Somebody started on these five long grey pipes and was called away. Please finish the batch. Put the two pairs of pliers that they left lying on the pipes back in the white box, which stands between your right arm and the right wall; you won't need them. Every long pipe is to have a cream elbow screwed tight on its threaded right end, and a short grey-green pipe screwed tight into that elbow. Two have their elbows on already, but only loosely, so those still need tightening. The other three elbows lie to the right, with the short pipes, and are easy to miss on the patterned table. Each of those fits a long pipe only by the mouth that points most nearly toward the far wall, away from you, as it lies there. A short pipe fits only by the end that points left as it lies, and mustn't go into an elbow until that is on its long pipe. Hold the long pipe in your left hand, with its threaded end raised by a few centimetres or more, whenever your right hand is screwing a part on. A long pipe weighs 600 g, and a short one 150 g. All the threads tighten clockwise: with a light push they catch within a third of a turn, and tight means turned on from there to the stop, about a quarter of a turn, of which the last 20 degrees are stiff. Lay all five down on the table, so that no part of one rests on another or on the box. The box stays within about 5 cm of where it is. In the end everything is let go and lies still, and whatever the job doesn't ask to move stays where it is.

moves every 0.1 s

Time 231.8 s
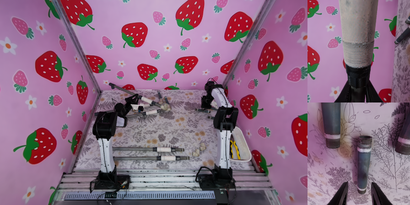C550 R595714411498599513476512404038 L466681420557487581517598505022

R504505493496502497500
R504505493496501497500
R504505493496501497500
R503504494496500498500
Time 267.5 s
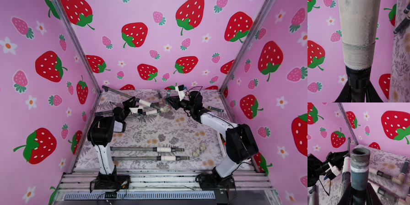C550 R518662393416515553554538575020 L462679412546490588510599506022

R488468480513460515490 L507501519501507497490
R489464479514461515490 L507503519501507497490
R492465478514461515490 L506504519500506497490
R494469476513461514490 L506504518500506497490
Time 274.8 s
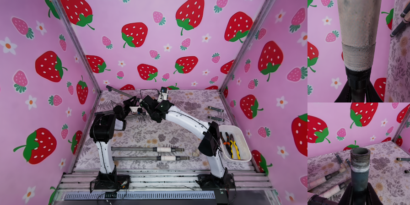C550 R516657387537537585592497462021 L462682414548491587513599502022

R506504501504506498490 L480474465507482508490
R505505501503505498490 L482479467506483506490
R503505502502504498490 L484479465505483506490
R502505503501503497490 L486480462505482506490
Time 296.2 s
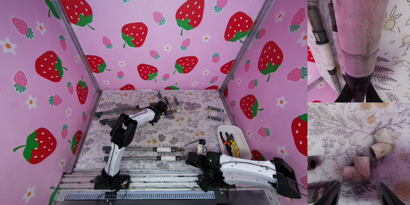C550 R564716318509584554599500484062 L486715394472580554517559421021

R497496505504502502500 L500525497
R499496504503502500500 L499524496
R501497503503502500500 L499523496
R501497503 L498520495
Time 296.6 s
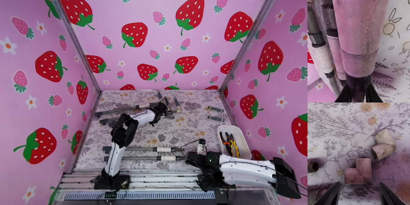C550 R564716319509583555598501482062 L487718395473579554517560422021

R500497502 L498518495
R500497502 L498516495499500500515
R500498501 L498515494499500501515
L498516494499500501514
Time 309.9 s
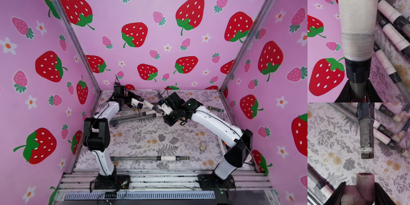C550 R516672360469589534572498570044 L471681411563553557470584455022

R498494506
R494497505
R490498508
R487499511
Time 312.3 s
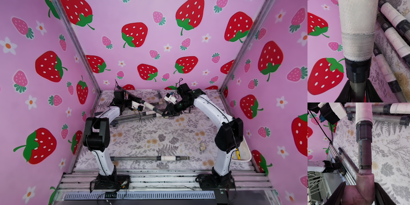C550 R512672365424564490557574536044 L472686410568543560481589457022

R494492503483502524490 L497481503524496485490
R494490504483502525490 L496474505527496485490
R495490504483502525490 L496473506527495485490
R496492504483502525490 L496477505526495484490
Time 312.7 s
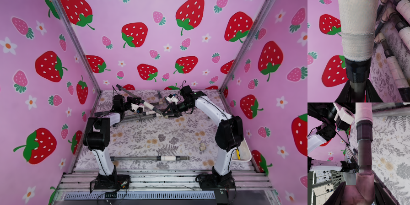C550 R512671366412545484542589519044 L472683411571522567495596474022

R497493503482502525490 L495483503524495484490
R497493502481502524490 L494485501523494483490
R497492502481502524490 L493482500524493483490
R498488502488500519490 L493476499521493487490
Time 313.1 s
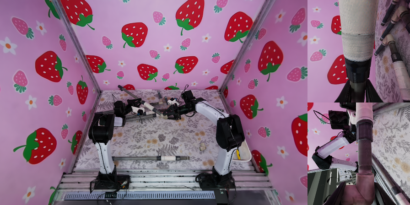C550 R512674366404523482524597498044 L472688412572504570509598484022

R498483501495499513490 L493470498518493490490
R501479498500498509490 L493465497516493493490
R504479494500498508490 L494464496516494495490
R507482491500498507490 L495469495514495495490
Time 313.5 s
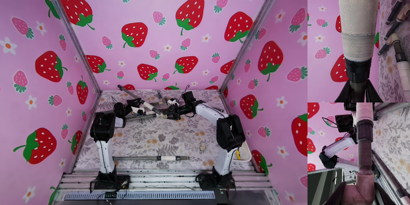C550 R511673367403519483520598495044 L471686413570499571513598488022

R509483489500498506490 L495472495513495496490
R510484488500498506490 L495474496512495496490
R509484490500498506490 L495474498512495497490
R508485492500498506490 L494474500511496498490
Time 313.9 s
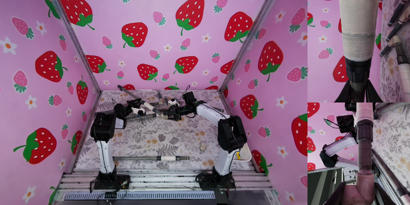C550 R512673366403519483520598496044 L472685411570496571515598491022

R507485493499498506490 L494476501510496498490
R507486494498498506490 L494479501509497499490
R507487494498498506490 L495481501508497499490
R507487494497498505490 L495483501507497499490
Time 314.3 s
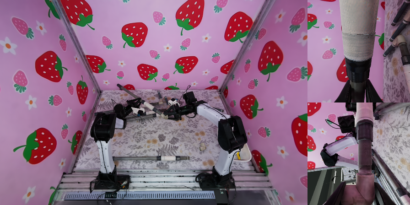C550 R513672366403518482519598498044 L472683411570493571516599495022

R506488494497498505490 L495485501506497499490
R504490494497498504490 L495488502505498500490
R501493495498499503490 L494492502504498500490
R500496495498499502490 L494496503503498500490
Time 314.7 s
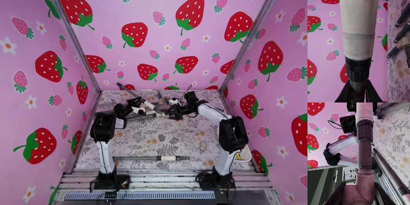C550 R514670365403516482517599498044 L473680410570490571517599497021

R500497496498499502490 L494497503502498500490
R500497497497499502490 L494498503502497500490
R500498497497499501490 L494499503502497500490
R500498497 L494499503502498500490
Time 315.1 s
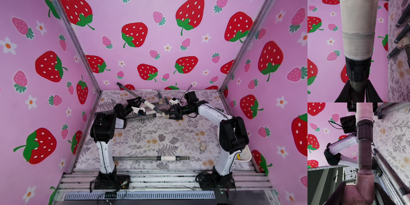C550 R514670365403515482516599497044 L473680410570490571517599498021

R500498497 L495499503
R500498497 L495499503
R500498497 L495499503
R500498497 L495499503
R500498497 L495500503
R500499497 L495500503
R500499498 L496500503
R500499498 L496500503
R500499498 L496500503
R500499498 L496500503
R500499498 L496500502
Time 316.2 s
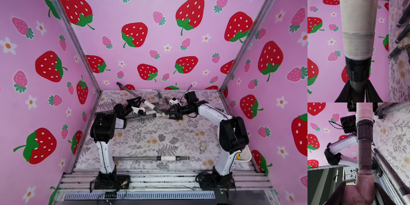C550 R514669365403515482516599497044 L473679410570489571517599499021

R500499498 L496500502
R500499498 L497500502
R500499498 L496500503
R500499498499499501518 L496500503
R500499498499499501518 L496500503
R500499498499499501516 L496500503
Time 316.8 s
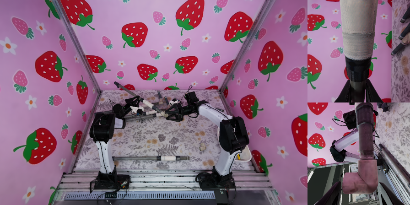C550 R515666362403508477511599487060 L467677412565486575518598503021

R497507506507502496500 L506505499
R496513511511504494500 L525510492496508502490
R496514512512505493500 L533512488496512503490
R511511515512505494500 L528511489496511503490
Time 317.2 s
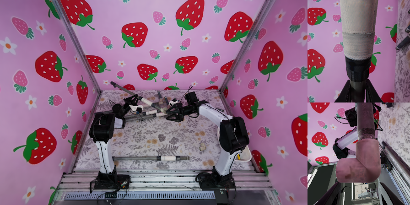C550 R515665361403506476509599487060 L467677414562485577518598505021

R526509518510505493500 L515511492496508502490
R533509518503511490476 L500508499495502501490
R535514515496516486476 L492505503495499502490
R533519510492519483487 L492501503496499502490
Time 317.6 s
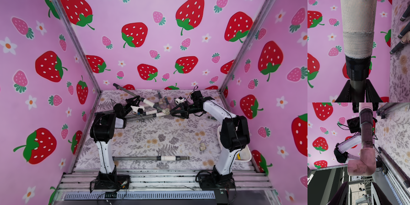C550 R523665366402509485511599490038 L470679413566489575518598499021

R527516513491521481500 L490496505496497501490
R525518521490522481500 L487489508497496500490
R527525525487524481500 L484484510498494499490
R530529530486526481500 L483478512500494499490
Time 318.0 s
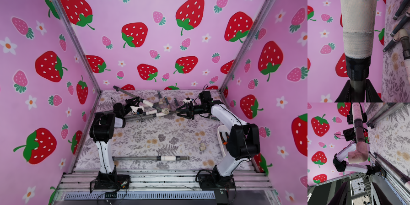C550 R531666367402520500519596479038 L469683414566496575516598491021

R531530530486527480500 L483474513501493499490
R532528529486527480500 L484472514501492499490
R533527529487528480500 L484471515501492499490
R536528530487528481500 L484470515501492499490
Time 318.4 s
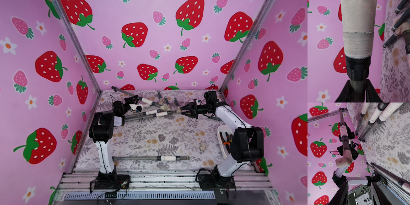C550 R540671374408535520526588460038 L466684418562500578517598487021

R538530530486529481500 L484470516501492499490
R540531531486529481500 L486470511502493499490
R542530530486529481500 L489471507503495499490
R544529531487529481500 L491472502504496499490
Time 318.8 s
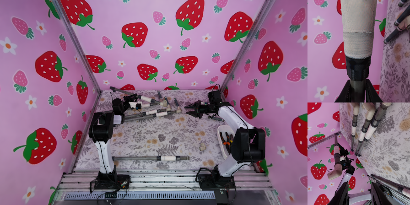C550 R550677380420549533525579444038 L464683421559503581517597484021

R546527531487529481500 L493471501505497499490
R548527532487529480500 L493469501506497499490
R550529532486529480500 L494468501507497499490
R553533531484529481500 L494469501507498499490
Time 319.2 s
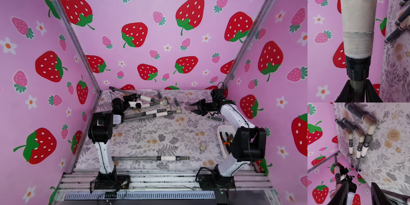C550 R560680388435562544521570431038 L463681421558502581517597486021

R555535529483530481500 L496476501506498499490
R557534528484530481500 L498488501503499499490
R557532526484529481500
R546527519488523484500 L501505500
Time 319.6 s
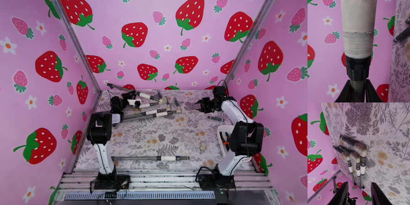C550 R572686395453574548511559420038 L462675422557498582518598491021

R547526517488523484500 L501505500
R550527515487524484500 L501505500
R545524515489521485500 L501505500
R549526515488522484500 L501505500
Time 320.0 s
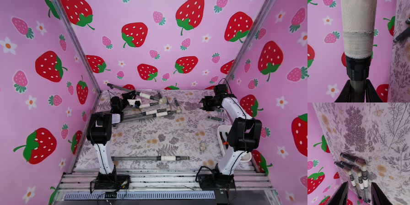C550 R581690399467581548503552414038 L462675422557498582518598490021

R552527513487523484500 L500505500
R547524512488521485500 L500505500
R551525511487522484500 L500505500
R554526510486523484500 L500505500
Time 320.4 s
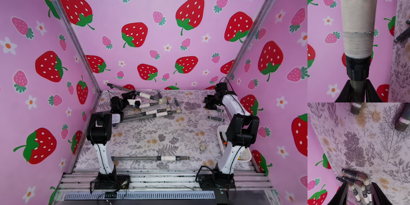C550 R591693404480587545493545411038 L462674422557497582518598491021

R549524509488521485500 L500506500
R553527508487522484500 L500506500
R554528506486523483500 L500506500
R550525507487521484500 L500506500
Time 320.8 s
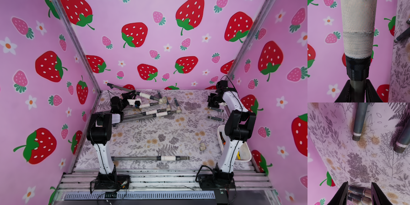C550 R602697409493591540482539409038 L462674422557497582518598491021

R552529505486522484500 L500506500
R551530502486521484500 L500505500
R550529502486521484500 L500504499
R540525497488516486500 L500502499
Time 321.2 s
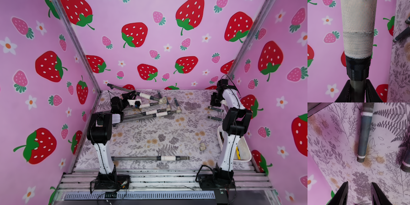C550 R612703413505594534472534410038 L462675422557498582518598490021

R533526494488515487500
R528526492489513487500
R527526494490513487500
R526527494490512488500
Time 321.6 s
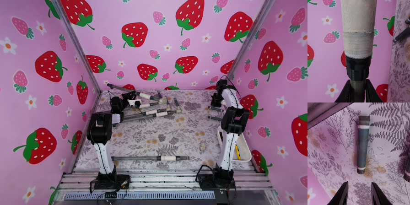C550 R615707414510595528466530411038 L462675422557498582518598490021

R524524494491511488500
R523521495492510488500
R523519494492510488500
R522519494492510488500
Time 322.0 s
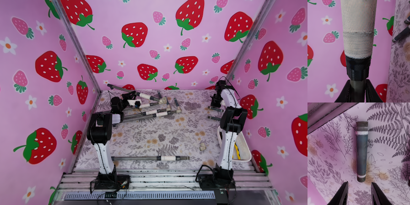C550 R617710415514596525462529412038 L462676422557498582518598490021

R522520494492510488500
R520519492492508489500
R519516492492507490500
R517513492493506490500
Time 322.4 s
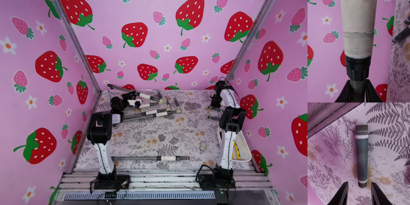C550 R618712415516596523460528413038 L462676422557498582518598490021

R517512492494505490500
R516513491494505490500
R516513491493505490500
R515513492494504491500
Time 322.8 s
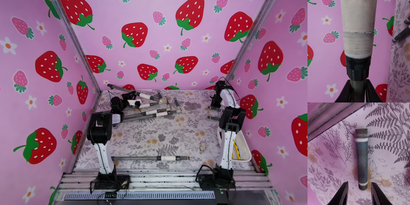C550 R619712415518596522459528413038 L462676422557498582518598490021

R513511493495503492500
R510503496497502494500
R507498497499502495500
R505498498499501497500
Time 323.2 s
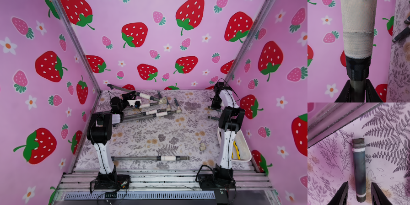C550 R622715413524595517458527413038 L462676422557498582518598490021

R502499499
hold
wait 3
R503509502500497501500
R506518503499493501500
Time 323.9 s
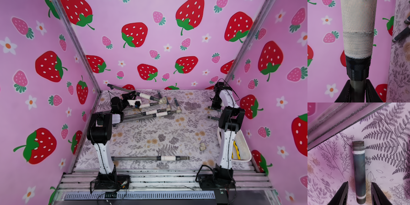C550 R623715413526595517458527413038 L462676422557498582518598490021

R505521503499494501500
R504523502499495501500
R501520502500496502500
R499516503501497502500
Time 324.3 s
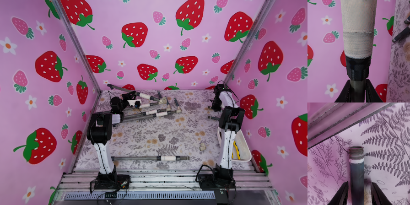C550 R625720412526595515461525411038 L462676422557498582518598490021

R499514504501497502500
R500514504501497502500
R500515504501497502500
R499517502500498502500
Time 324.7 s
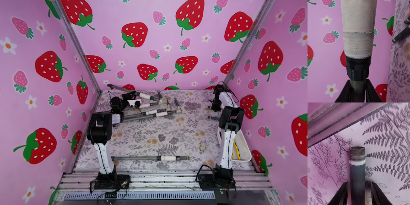C550 R625722413526595516462526411038 L462676422557498582518598490021

R499517502
R499517502
R499517502500498502462
R500517502500498502462
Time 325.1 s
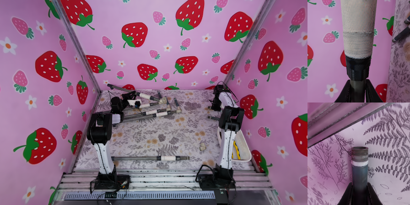C550 R625722414526595517462527412020 L462676422557498582518598490021

R499515501500498502480
R499515499499498503480
R498515496498499503480
R497493494497499503490
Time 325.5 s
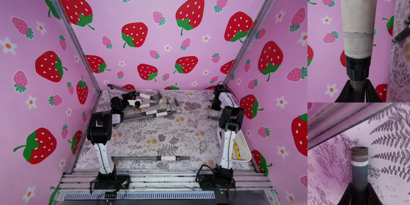C550 R625722415527594520463529412020 L462676422557498582518598490021

R496470493496499503490
R497471494497499503490
R498473495
R499478496
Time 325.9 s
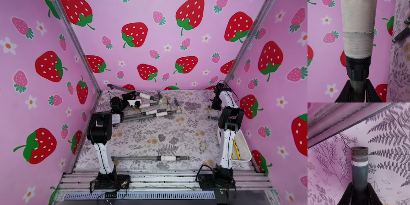C550 R625720414524596516462524411020 L462676422557498582518598490021

R499480498
R500479501
R501479503503499500490
R501480504504499500490
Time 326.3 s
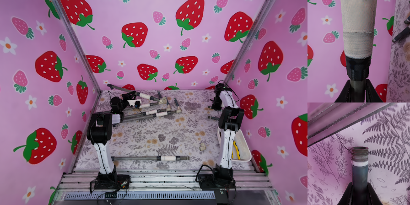C550 R624719413523596515462523410020 L462676422557498582518598490021

R501483504503500499490
R501487502
R500488502
R500491501
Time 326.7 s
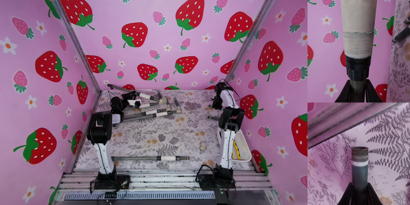C550 R624717413523596516462524410020 L462676422557498582518598490021

R500494501
R500494501
R500496500
R500498500
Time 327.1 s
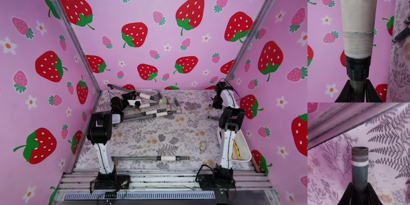C550 R624715414523596517462525411020 L462676422557498582518598490021

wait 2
R501503499
R501503499
R501503499
R500503499
R500503499
R501503499
R501503499
R499491497
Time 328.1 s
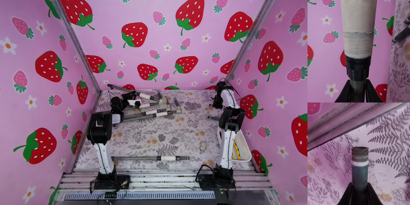C550 R625715414524596517462525411020 L462676422557498582518598490021

R498480494
R493470493505493503490
R488461493510486505490
R480457494515480507490
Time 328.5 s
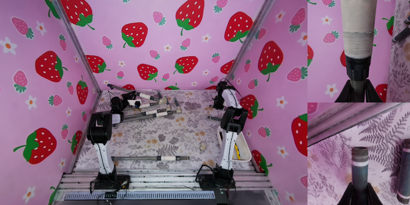C550 R622709408521596517467524409020 L462676422557498582518598490021

R477456501519477508490
R475463506521475509490
R473470507520473509490
R471473507520472508490
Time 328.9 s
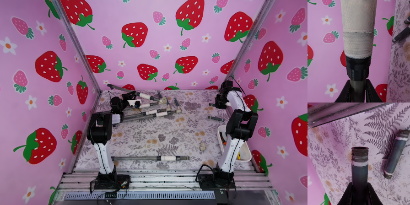C550 R615698404509594534483535408020 L462676422557498582518598490021

R469470507521472507490
R468466507522471507490
R467463507524471507490
R467463507524471506490
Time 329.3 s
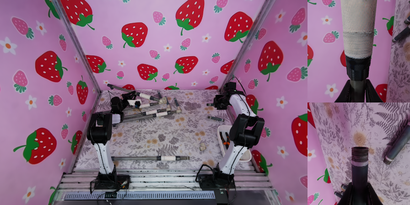C550 R608692402496589546500546411020 L462676422557498582518598490021

R467464505524471505490
R466463505524471505490
R465463504525471505490
R465461503525471504490
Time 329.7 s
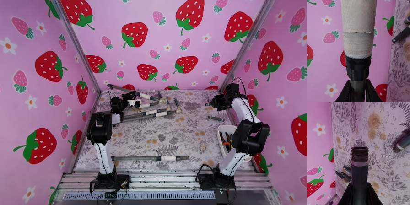C550 R599683399478579558519562423020 L462676422557498582518598490021

R465460502526471504490
R464459501526471503490
R463459500527471503490
R462459499527471503490
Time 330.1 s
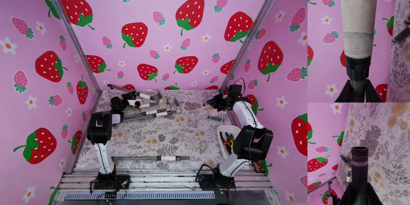C550 R591675396464568564532574440020 L462676422557498582518598490021

R461458499527471503490
R460458498528471503490
R457458497528470503490
R455459496529470503490
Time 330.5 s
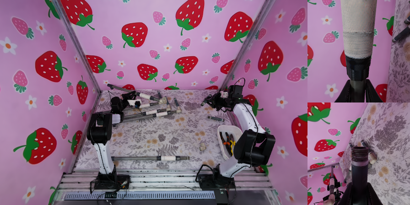C550 R582667394449556566542583462020 L462676422557498582518598490021

R455458496529470502490
R454459496530470502490
R454459495530471502490
R454460495531471503490
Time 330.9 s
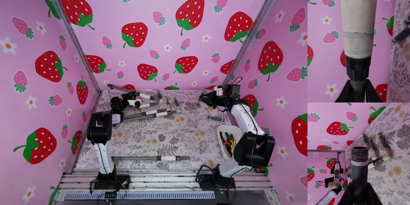C550 R573661393437545563547587485020 L462676422557498582518598490021

R454461494531472503490
R453462495531472503490
R453463495531472502490
R453464495532472502490
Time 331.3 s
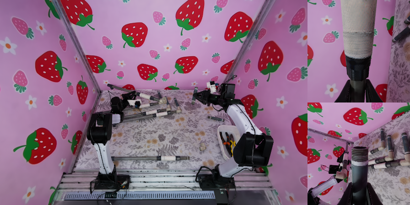C550 R559654392423531555547587516020 L462676422557498582518598490021

R454466496532473502490
R454467497532473503490
R455470499532474503490
R455470500532474503490
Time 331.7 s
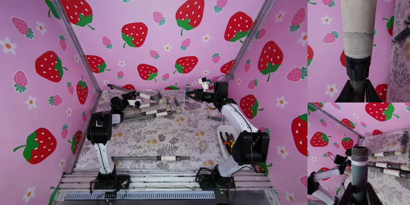C550 R546649391413521544540581543020 L462676422557498582518598490021

R456468499533474503490
R456466498534474503490
R457467496534475503490
R457469495533475504490
